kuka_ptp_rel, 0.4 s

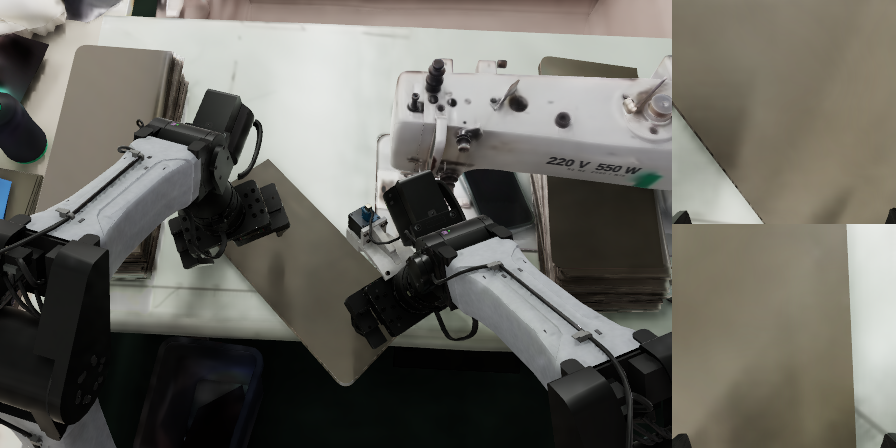R joints 25 95 54 -39 -12 -12, 265 -67 39, 6 27 -96, 61 -77 -17, 95. L joints -13 109 73 -51 8 -38, 341 128 43, 3 -14 -99, 41 -90 14, 95. Camera 15 -14 822, 42 2 -91, 6 -100 0

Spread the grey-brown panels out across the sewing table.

R: PTP_REL {A1 0.06, A2 1.07, A3 -1.00, A4 2.05, A5 -0.03, A6 -0.03}
L: PTP_REL {A1 -0.16, A2 0.55, A3 -1.25, A4 1.93, A5 -0.04, A6 -0.16}
